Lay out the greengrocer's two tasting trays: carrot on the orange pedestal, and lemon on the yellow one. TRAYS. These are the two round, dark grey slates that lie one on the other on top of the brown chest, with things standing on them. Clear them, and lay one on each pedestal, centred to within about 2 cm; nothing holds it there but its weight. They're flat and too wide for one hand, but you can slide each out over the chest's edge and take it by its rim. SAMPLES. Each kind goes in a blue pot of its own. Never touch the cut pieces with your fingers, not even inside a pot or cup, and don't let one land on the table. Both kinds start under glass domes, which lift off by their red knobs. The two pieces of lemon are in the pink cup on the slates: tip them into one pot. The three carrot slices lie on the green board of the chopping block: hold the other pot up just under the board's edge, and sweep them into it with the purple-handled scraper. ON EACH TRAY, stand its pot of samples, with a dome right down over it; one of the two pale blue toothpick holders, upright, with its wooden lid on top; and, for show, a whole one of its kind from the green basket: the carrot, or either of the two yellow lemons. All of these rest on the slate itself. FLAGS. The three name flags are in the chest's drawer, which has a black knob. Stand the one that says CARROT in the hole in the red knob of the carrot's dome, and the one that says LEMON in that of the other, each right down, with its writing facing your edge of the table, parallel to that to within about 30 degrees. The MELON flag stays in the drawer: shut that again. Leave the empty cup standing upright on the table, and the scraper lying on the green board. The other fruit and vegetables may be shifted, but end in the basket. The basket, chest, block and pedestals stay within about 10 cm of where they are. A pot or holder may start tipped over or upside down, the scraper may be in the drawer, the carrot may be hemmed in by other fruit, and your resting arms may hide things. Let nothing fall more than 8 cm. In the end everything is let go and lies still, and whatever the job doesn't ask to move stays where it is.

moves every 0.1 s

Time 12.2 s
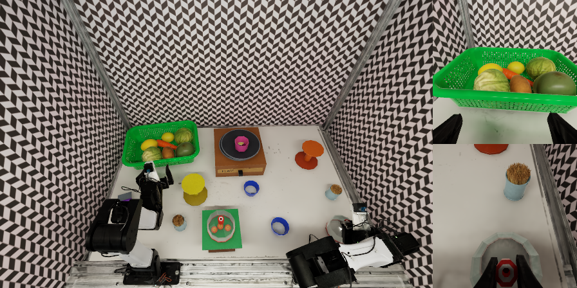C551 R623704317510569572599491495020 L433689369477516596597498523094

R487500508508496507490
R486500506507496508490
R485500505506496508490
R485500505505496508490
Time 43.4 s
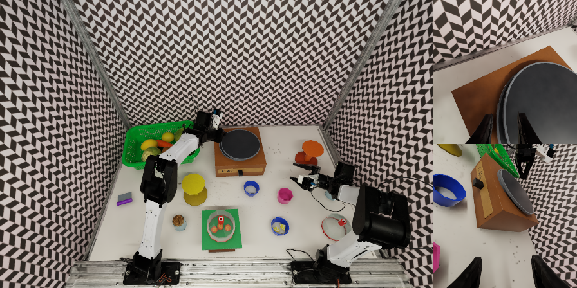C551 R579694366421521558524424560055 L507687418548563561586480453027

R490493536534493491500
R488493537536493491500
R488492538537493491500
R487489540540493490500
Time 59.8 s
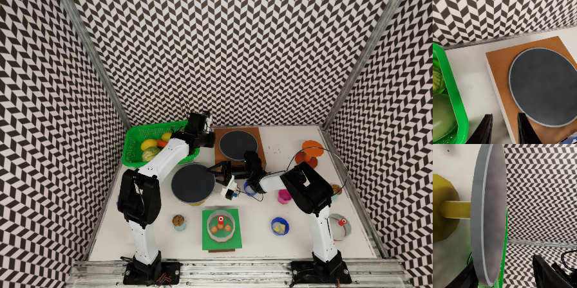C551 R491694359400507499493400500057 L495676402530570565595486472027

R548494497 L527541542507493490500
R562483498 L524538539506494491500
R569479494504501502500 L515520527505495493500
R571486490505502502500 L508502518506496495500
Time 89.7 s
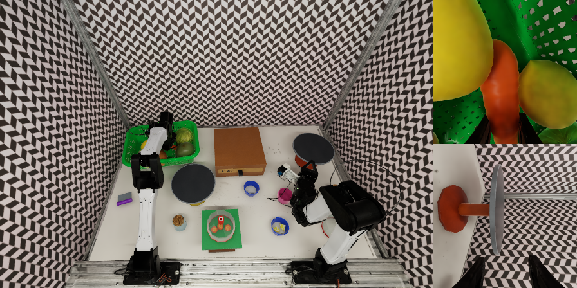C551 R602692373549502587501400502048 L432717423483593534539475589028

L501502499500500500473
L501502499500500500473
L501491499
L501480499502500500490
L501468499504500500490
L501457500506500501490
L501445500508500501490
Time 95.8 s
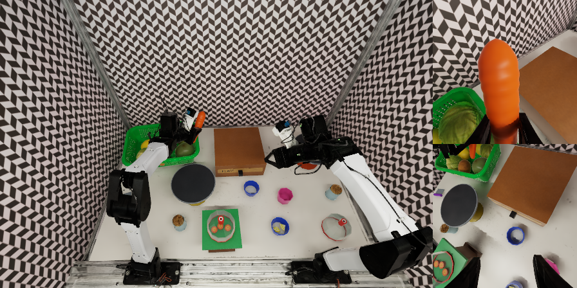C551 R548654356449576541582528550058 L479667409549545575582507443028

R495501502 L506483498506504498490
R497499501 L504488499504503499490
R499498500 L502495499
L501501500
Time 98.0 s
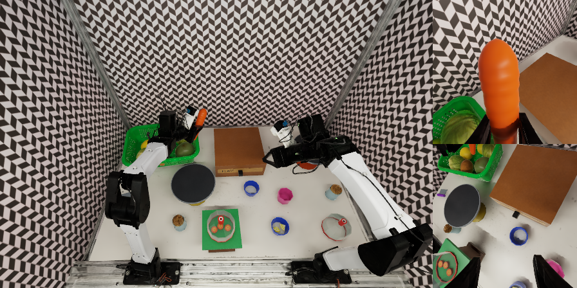C551 R545654356447575539581531550058 L481663409552540575579511439028

R468503496494499514500 L526498485523519510490
R480505499495500510500 L533497479528523512490
R492503503497501506500 L534490477532525512490
R496503504498501504500 L533484476536525512490
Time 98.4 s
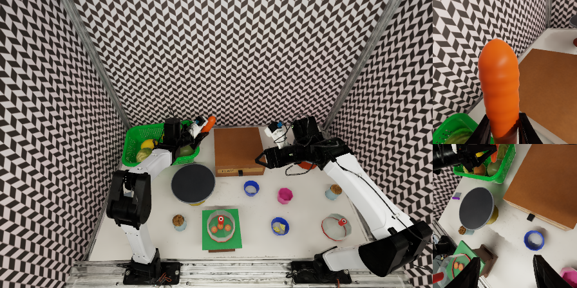C551 R539654355440572535577540550058 L489668404563532571563532430028

R497504503498501503500 L532480476538524512490
R498505503 L532480474539523511490
R499505502 L532480473540523511490
R499505502 L531482472540522511490
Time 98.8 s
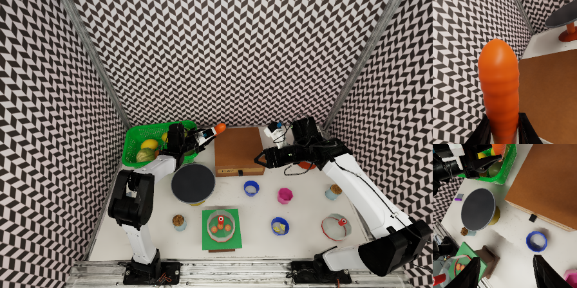C551 R538654355439571534576542549058 L498666398574518564543561433028

R500502501 L530484471540521510490
L530489471539520510490
L529494470539519509490
L528498471538518509490
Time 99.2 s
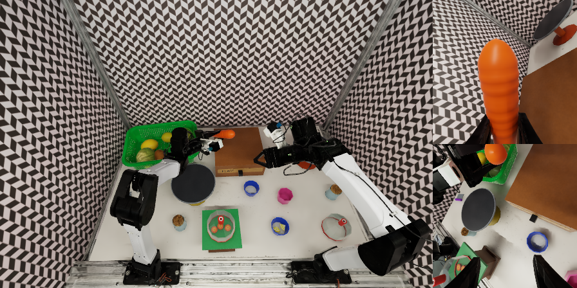C551 R538655355438571534576543549058 L507661390584504554525586455028

L527502471538517509490
L527503470537516508490
L526501469538515507490
L525501469538515507490
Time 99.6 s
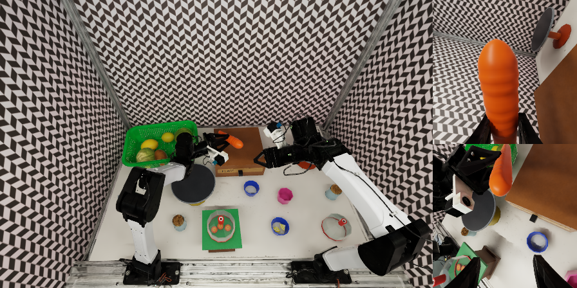C551 R538655355438571534576543549058 L515661383591494540513598486028

L524501469538514506490
L523501469538513505490
L523501469539512504490
L522500469539512504490
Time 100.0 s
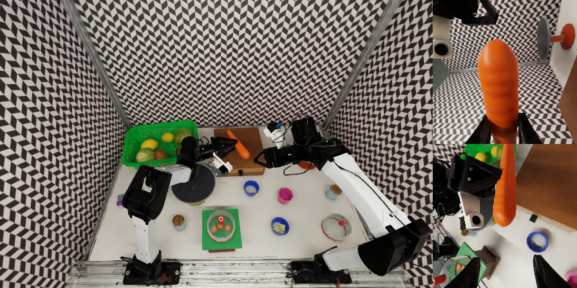C551 R538655355438571534576543549058 L523660375596486524508597521028

L519499472536510503490
L517497475532509502490
L511498483523506501490
L506500490514504501490
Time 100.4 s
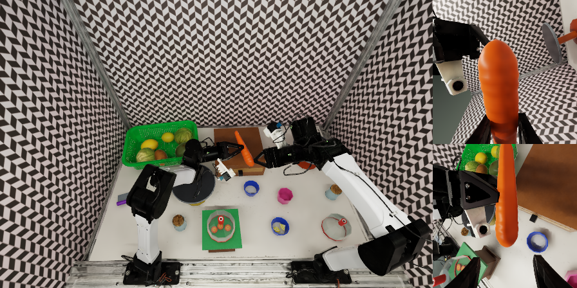C551 R538655355438571534576543549058 L527659369598483511510587548028

L502503495506502501490
L501505497
L501506498
L501506498
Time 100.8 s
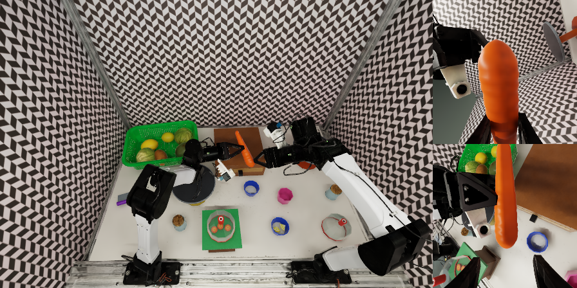C551 R538655355438571534576543549058 L528659368598483510510585552028

L501506499
L501505499
L501504499
L501502499
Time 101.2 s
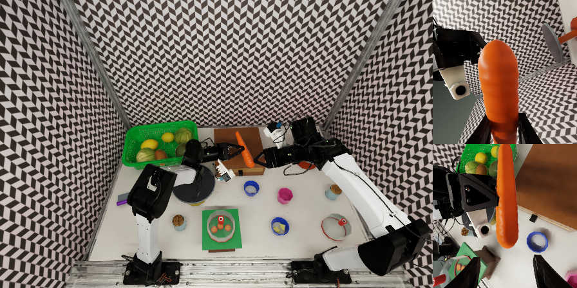C551 R538655355438571534576543549058 L528659368598483509510585551028

L500502499
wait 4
L500502500
R492508506501499499500
R486514510
R486515511502499498500
R484516514
R484513514
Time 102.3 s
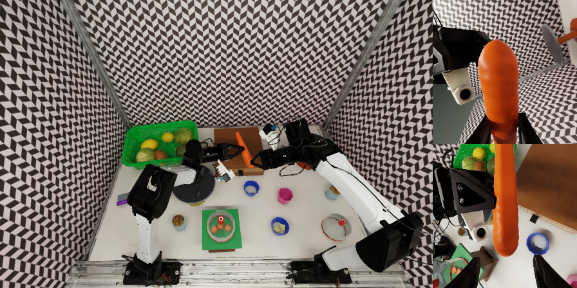C551 R535659356439572533576541550058 L528660368598484509510585551028

R484512514
R485511513
R488509512
R490507511
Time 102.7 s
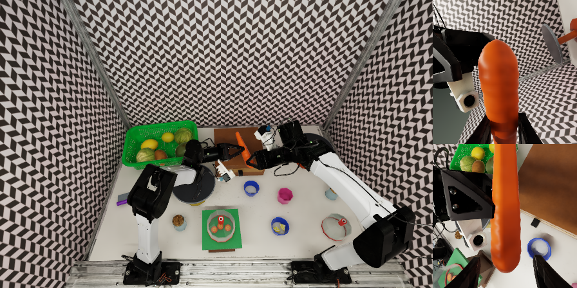C551 R532662359439572533576541550058 L528660368598484509510585551028

R490507510
R489508509
R489508509
R490508508
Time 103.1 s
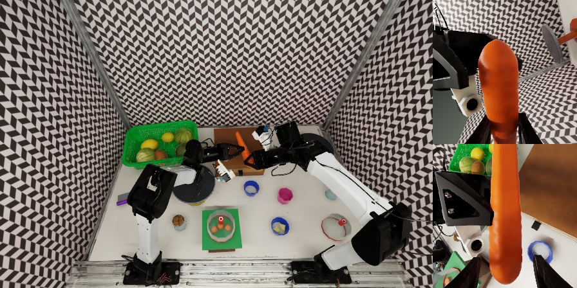C551 R530664360439572534576541550058 L528660368598484509510585551028

R492506507501500500493
R493504506501500500493
R494503506
R494502505
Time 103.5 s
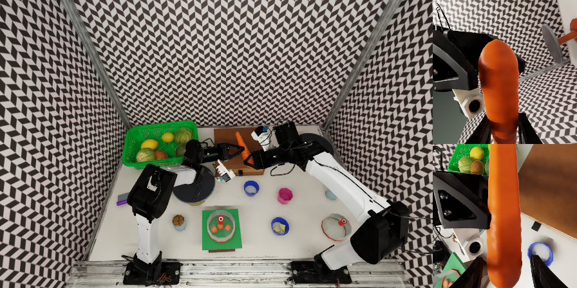C551 R530665360439572533576541550052 L528660368598484509510585551028

R494501505
R494501505
R496501504501501500491
R498499503501501500491
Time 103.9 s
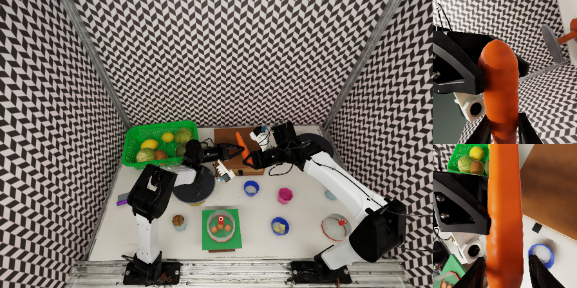C551 R529666361440572534576540551046 L528660368598484509510585551028

R499498502501501501495
R500498501
R500499501
hold
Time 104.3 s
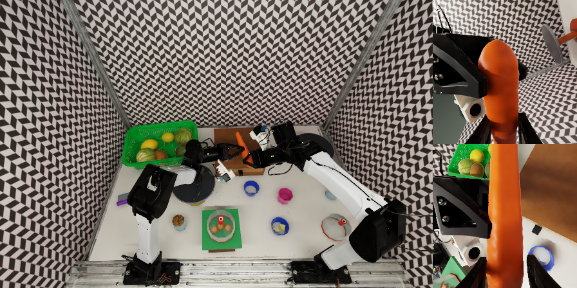C551 R528665362439572535576540550044 L528660368598484509510586551028

R500500499500500500460
R500500499500500500460
R501500499500500500468
R501500499500500500470
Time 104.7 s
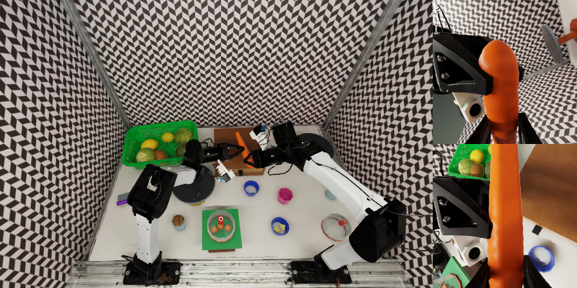C551 R528665362439571535576541550031 L528660368598484509510586551028

R500500499500500500470
R501500499500500500470
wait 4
L500499500500500500524
L500499500501500500524
L500499500501500500521
R500498500
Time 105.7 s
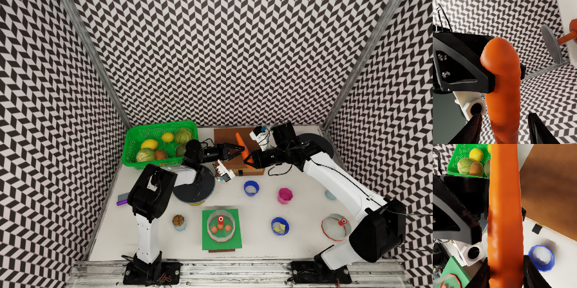C551 R528666361440572534577541550031 L528660368598484509510586551050

R500498500
R500497500
R500497500 L491501499
R500498500 L481502498
R500498500 L473503497
R500498500 L468500497
R500498500 L466494498503500498500
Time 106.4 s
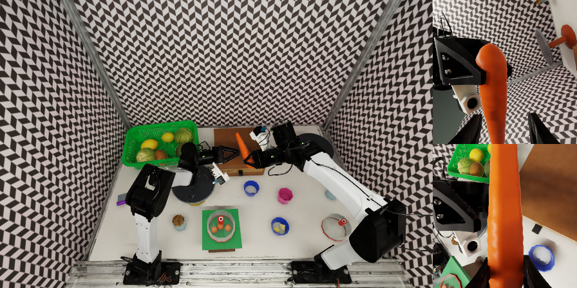C551 R528666361439572534577541550031 L522665368599486510508587548050

L468491495504500498500
L478488494504501498500
L487487494504501498500
L493484494504501498500
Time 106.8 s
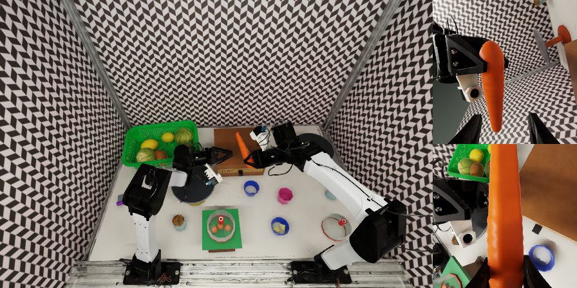C551 R528666361439572535577541550031 L516666367598485509509587548050

L495485495504500498500
L495486496504500499500
L495486497503500499500
L495488498503500499500
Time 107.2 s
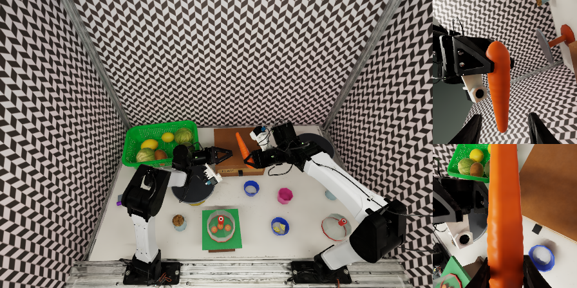C551 R528666361439572535577541550031 L516663366598484508510586550050

L496493500
L498499501
hold
hold
hold
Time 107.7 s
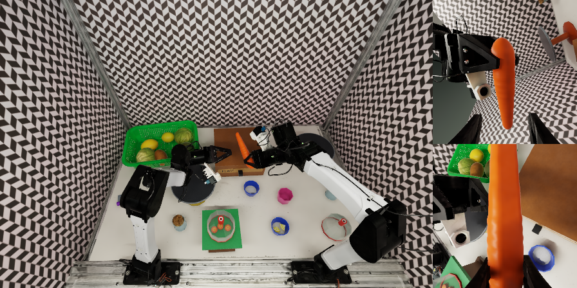C551 R528666361439572535576541550031 L515662366598484508510585551050

R517503505498503496490 L497502503493498499522
R534507509496506492490 L493503505487497499522
R554509516492510487490 L489504509480495498511
R566512521490512484490 L486503512476493497500
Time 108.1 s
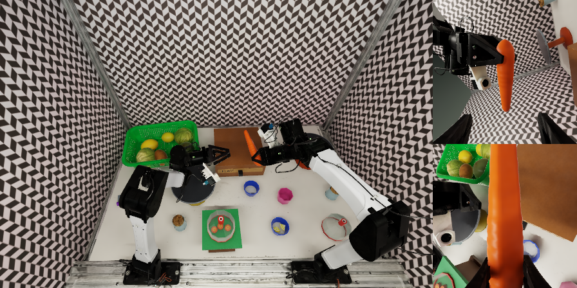C551 R539665366446575538582537544031 L513663366598484511510591541072

R571516523487513482490 L486503514473491496500
R573524522484512481490 L486504515470491495500
R571528519482511481490 L486505516468490494500
R568526517482511482490 L485505518467490494500
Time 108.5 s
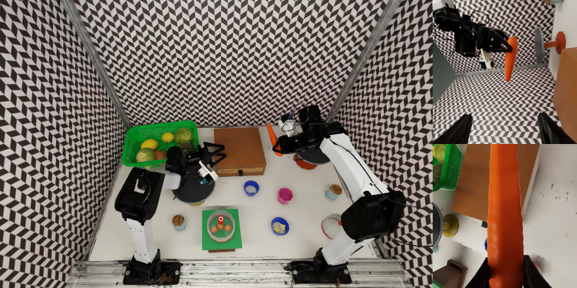C551 R562667377465585538593526527031 L509664369596485522511598516072

R563526515483510483490 L483506518466489493500
R560525513484510484490 L483506519465489493500
R557528512484509485490 L482508519464488492500
R555530511484510485490 L481508519463487491500
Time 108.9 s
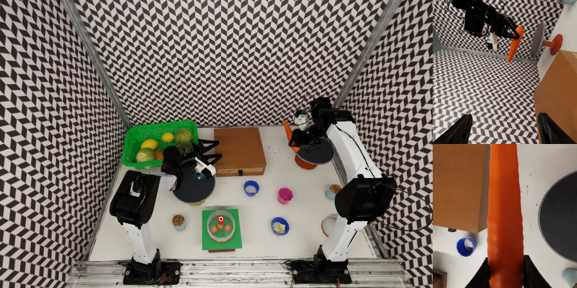C551 R581671385482593533598514514031 L504664373593488536518597486072

R552532510484510486490 L480510519462487490500
R549533509484510486490 L480510520462486489500
R541535505485508488490 L480511521462486488500
R534536502487507490490 L479512520463485487500
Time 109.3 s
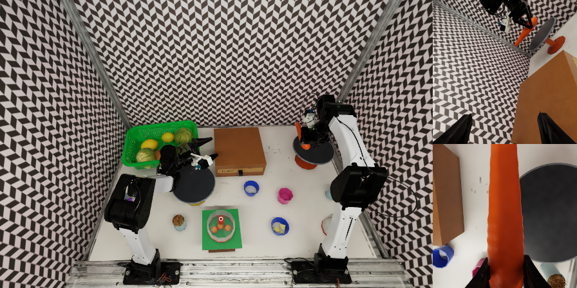C551 R595678391496596526600503504031 L498665378586494550531585456072

R523536497488505493490 L479513519463485487500
R517535497491504495490 L478513519464484486500
R510535496492503497490 L478512519464484486500
R507538496493502498490 L478512519465483485500
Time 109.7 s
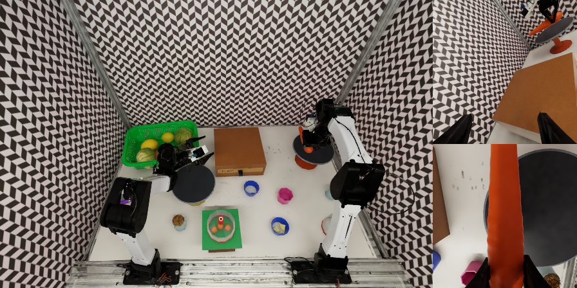C551 R600684391501598522600498501031 L492668383578503562548560436072

R505534498494502498490 L477511520466483485500
R504531499496501499490 L477509520468482484500
R504523499497501499490 L477506522470481484500
R503518498496501499490 L477504522471480484500
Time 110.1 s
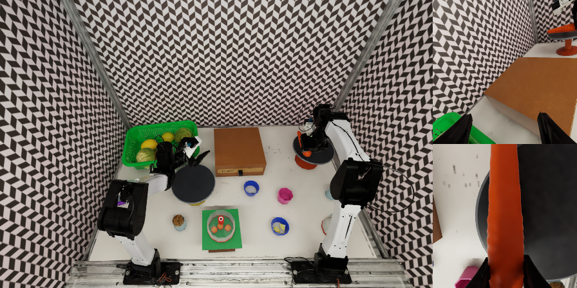C551 R600691391502598520600498501031 L485672388568516572566529431072

R503512498497501499490 L477502522472480483500
R503510497497501499490 L476502522473479483500
R503510497496501499490 L475504521474478483500
R503511495496501499490 L475504521474477483500
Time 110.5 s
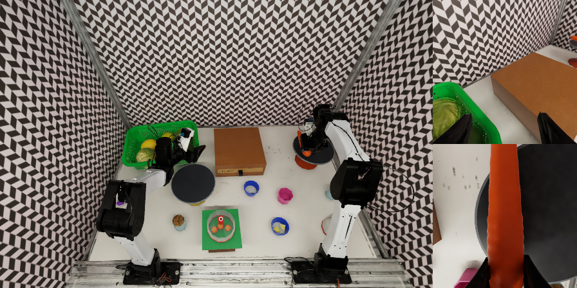C551 R600691391502598521600497501031 L479675394556527578581498442072

R502510495496501499490 L474505521475477482500
R502510495496501500490 L474505522476476482500
R501508497497501500490 L473508522477475482500
R501507497497501500490 L474512522477474482500
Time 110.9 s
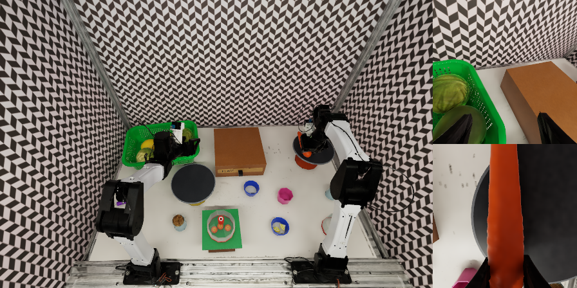C551 R601692391503598520600497500031 L471675400543536582589472465072

R500506497 L474517522477473483500
R500504497 L473521522476473483500
R499502498 L480519516482480488500
R499500499 L487514510489487493500
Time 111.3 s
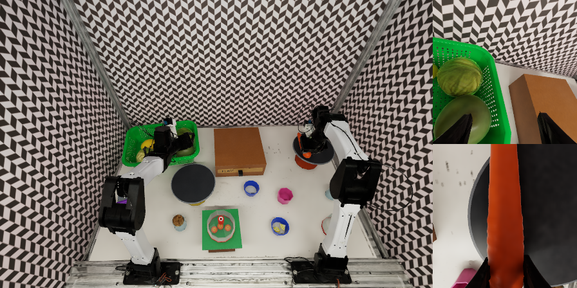C551 R601693391503598518600496500031 L464678404531547583588454493072

L493511506494493498500
L497508506497497500500
L498505507
L499503507
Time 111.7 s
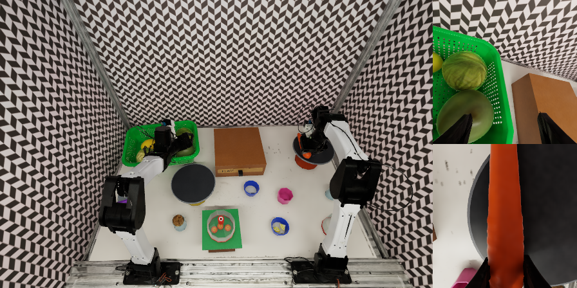C551 R601693390503598518600497500031 L463680405529550582587452498072

L499502506
L499501504
L500499502
L500499501
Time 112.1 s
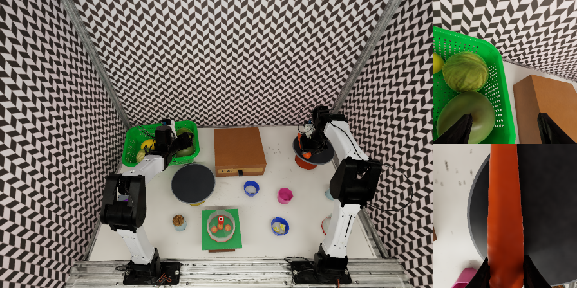C551 R601693390503598518600497500031 L463680406528550582588452499072

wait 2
L493502506496493496500
R501499500 L486506511492485492500
L481509514488479488500
L477514513485475486500
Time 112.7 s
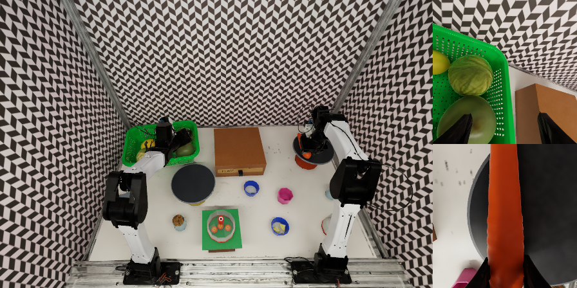C551 R601693390503598518600497500031 L460680410522553582584447512072

L475518511484473485500
L474520510484472484500
L474521509484471484500
L473521509485471485500
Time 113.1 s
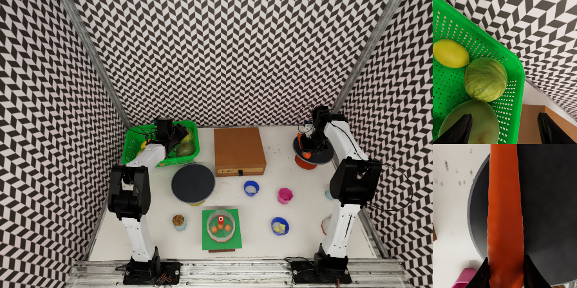C551 R601693390503598518600497500031 L453684415509561579570440539072

L473521509486470486500
L473522508486469486500
L473524507487469487500
L472524506488468487500
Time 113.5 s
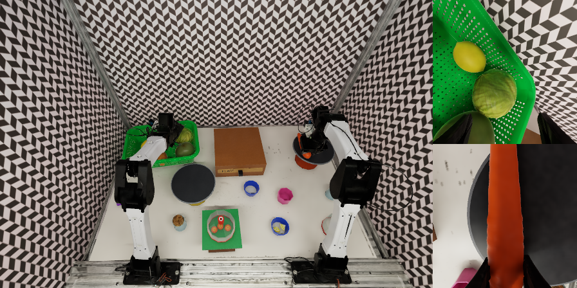C551 R601693390503598518600497500031 L446688421497568573548437561072

L471525505488468488500
L471525505489467489500
L472525504490468490500
L473525502490470491500
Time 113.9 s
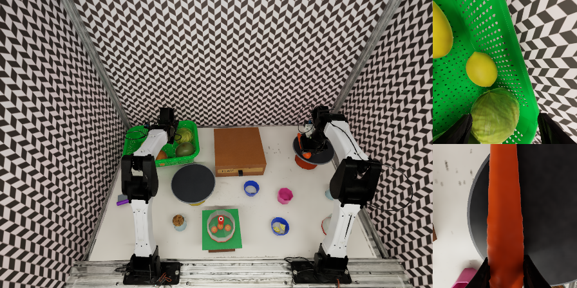C551 R601693390503598518600497500031 L439692426484573566521437575072

L480522495491478494500
L486517491493486497500
L492513487494492499500
L495510490496495499500
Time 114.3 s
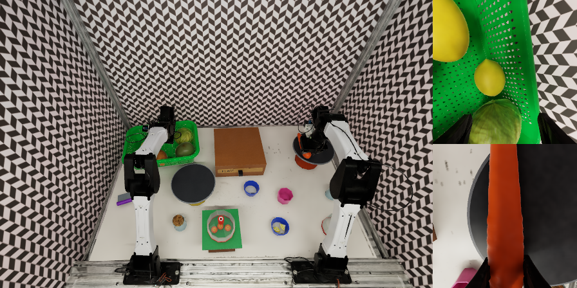C551 R601693390503598518600497500031 L436695426479576561509439579072

L496509491496496500500
L496509492496497500500
L497508493496497500500
L498507494497498500500
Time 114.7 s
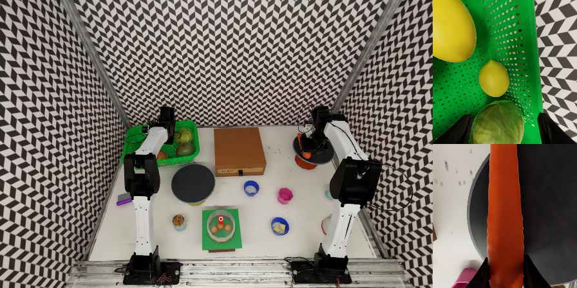C551 R601693390503598518600497500031 L435696425478578559507441580072

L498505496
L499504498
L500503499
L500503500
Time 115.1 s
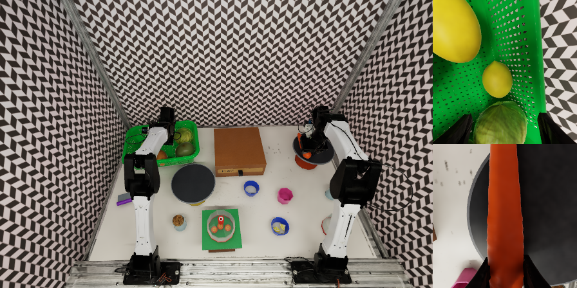C551 R601693390503598518600497500031 L435696424477578558506442581072

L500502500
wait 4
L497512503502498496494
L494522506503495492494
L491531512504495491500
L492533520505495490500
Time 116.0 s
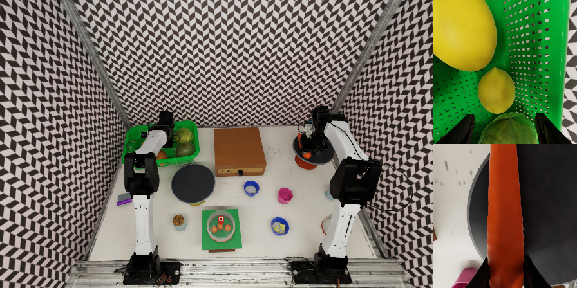C551 R601693390503598518600497500031 L432705424477580556499443582066

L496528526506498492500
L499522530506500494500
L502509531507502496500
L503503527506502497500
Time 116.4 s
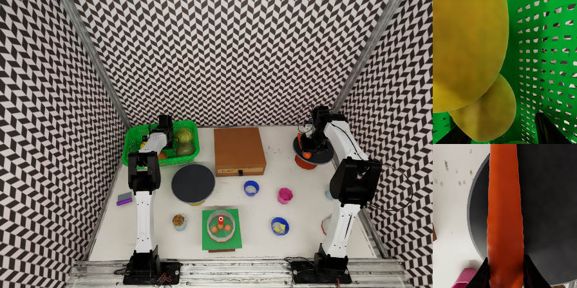C551 R601693390503598518600497500031 L429714431478579557495441580066

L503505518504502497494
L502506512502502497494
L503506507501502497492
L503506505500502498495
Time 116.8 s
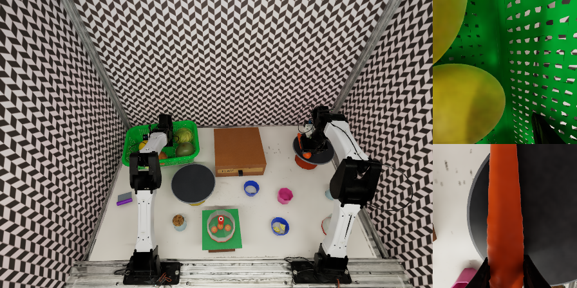C551 R601693390503598518600497500031 L429715434479578559495439579057

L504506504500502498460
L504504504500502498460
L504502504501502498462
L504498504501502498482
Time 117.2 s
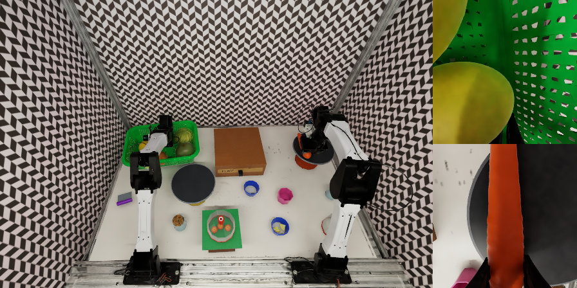C551 R601693390503598518600497500031 L429717434479578559495439579002

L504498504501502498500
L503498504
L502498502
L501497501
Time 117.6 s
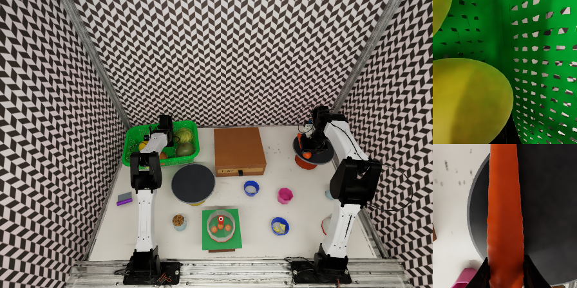C551 R601693390503598518600497500031 L430717435481578559495439579000

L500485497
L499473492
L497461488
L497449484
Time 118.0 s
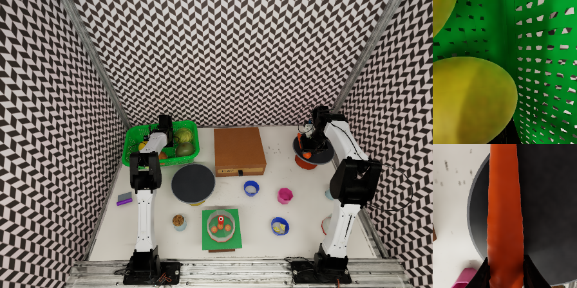C551 R601693390503598518600497500031 L430716433482580557495441581000

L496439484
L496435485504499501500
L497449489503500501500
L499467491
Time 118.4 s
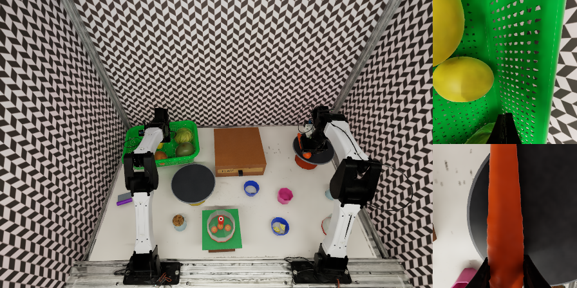C551 R601693390503598518600497500031 L429703430482579559494439579000

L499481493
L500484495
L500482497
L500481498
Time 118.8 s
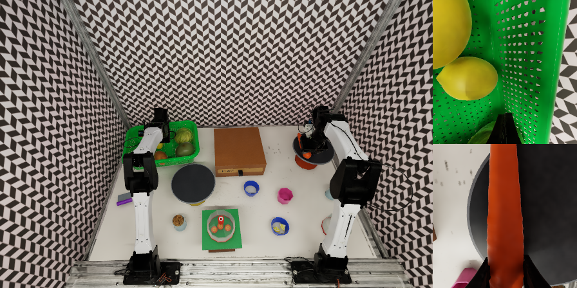C551 R601693390503598518600497500031 L429703429482580557494441581000

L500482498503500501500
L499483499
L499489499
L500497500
